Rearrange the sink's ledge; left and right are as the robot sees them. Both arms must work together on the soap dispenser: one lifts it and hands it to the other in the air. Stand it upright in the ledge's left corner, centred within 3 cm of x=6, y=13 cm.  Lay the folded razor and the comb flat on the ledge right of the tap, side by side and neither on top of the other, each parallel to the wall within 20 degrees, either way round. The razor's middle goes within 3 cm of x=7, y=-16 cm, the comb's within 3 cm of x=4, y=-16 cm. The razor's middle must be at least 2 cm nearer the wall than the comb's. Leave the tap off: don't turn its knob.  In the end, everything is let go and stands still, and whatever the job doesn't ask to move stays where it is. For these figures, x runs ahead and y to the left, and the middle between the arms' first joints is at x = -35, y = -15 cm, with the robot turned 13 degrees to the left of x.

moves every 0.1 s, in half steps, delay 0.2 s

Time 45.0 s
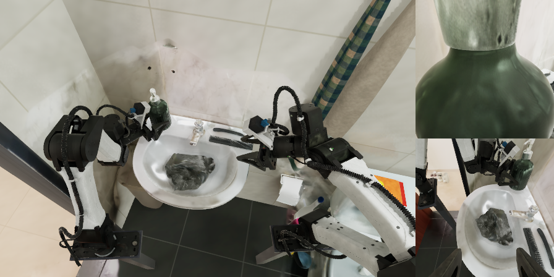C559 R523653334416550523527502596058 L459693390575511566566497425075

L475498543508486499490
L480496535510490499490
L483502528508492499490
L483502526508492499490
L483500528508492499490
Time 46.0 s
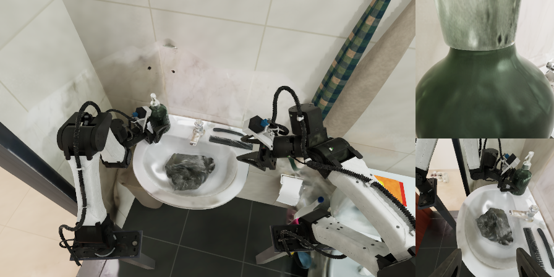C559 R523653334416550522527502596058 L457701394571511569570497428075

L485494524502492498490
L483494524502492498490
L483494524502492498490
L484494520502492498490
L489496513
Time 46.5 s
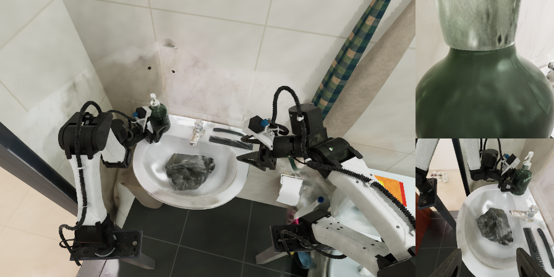C559 R523653334416550522527502596058 L456701395571510570570498429075

L497498506
hold
hold
hold
L502498500500502502520
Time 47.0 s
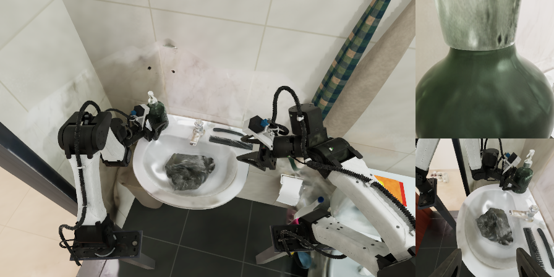C559 R523653334416550522527502596058 L454701397569510572572497431075

L502498498500502502520
L502498498500502502518
L501520492490500501500
L501530488484500500500
L501530488484500500500
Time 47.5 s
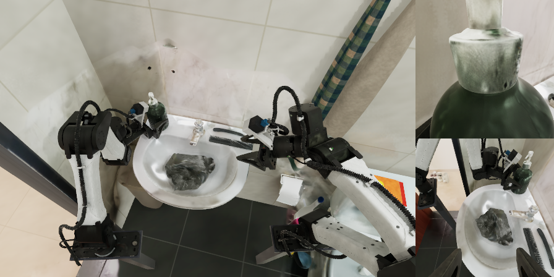C559 R522653334416550523527502596058 L454697399569504572572503431094

L487524473484500500500
L471520459484500500500
L453500445488500501500
L447476442494504501500
L462470448498506500500
L470456449498510500500
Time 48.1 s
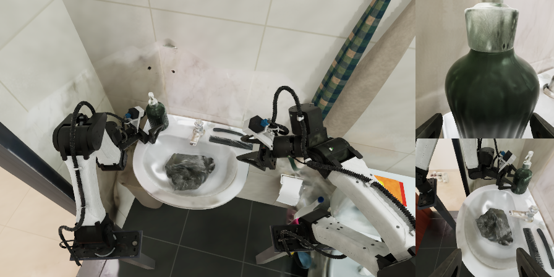C559 R522653334416550523527502596058 L447698392566508575575498434094

L476448444496510500500
L478446448494510501500
L483454458494510501500
L497490470490510499500
L505520475484510498500
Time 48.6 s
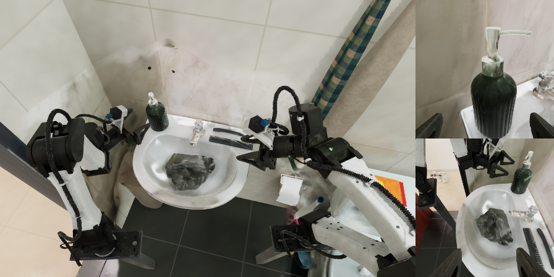C559 R523653334416550523527502596058 L439682385566504575575503434094

L510532481482508498500
L508528483484506500500
L506524485488506499500
L506518485490506499500
L505512489492504499500
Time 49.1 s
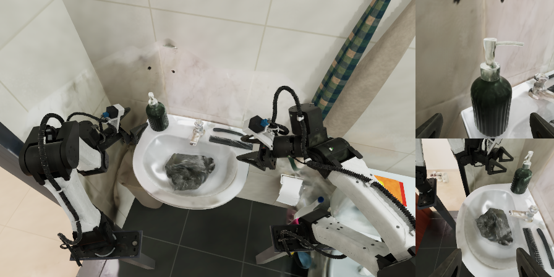C559 R523653334416550523527502596058 L439683383568507573574500432094

L503508494
L502502496
hold
hold
hold
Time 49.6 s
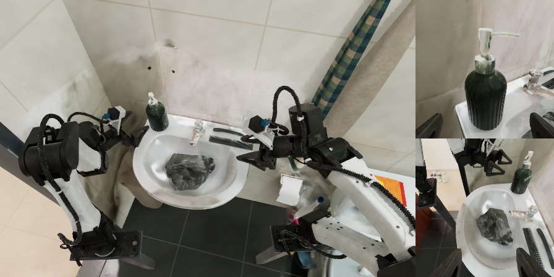C559 R523653334416550523527502596058 L440685382569509572572497431094

hold
hold
hold
hold
hold
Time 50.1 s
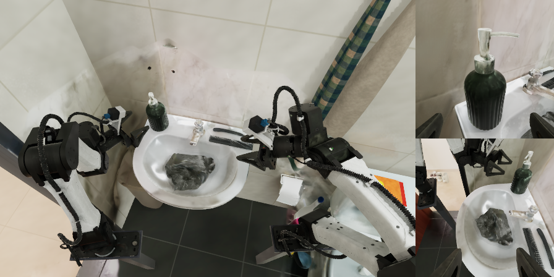C559 R523653334416550523527502596058 L440685382569509572572497431094

hold
hold
hold
hold
hold
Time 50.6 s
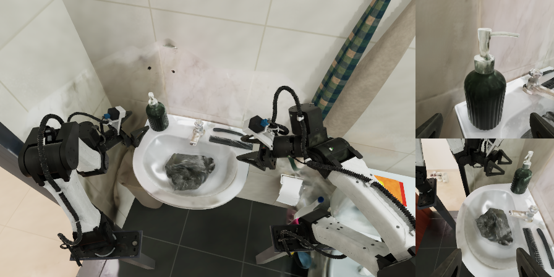C559 R523653334416550523527502596058 L440685382569509572572497431094

hold
hold
hold
hold
hold
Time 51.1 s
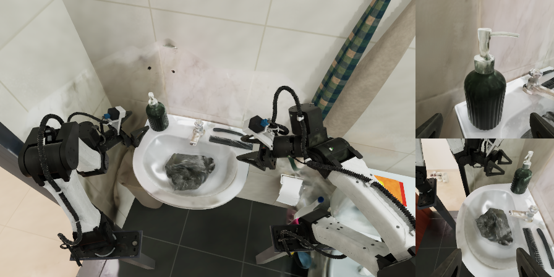C559 R523653334416550523527502596058 L440685382569509572572497431094

done
